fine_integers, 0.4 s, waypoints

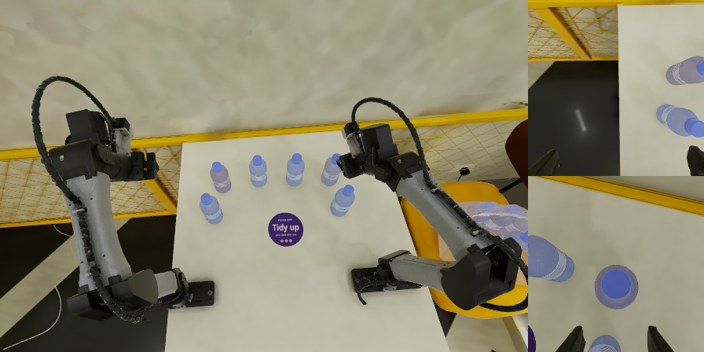R 321 -220 199, 60 17 -78, 27 -96 0, 47. L 272 360 315, 46 1 -89, 2 -100 0, 93. Camera -119 46 919, 49 -1 -87, -7 -100 -3
32130,-22033,19917,-28492,-3949,-10028,4715,27162,35956,31479,-30502,-237,-7405,9320

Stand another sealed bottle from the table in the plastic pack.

36250,-20909,15038,-28490,-3927,-10052,5570,27157,35955,31482,-30502,-237,-7405,9320
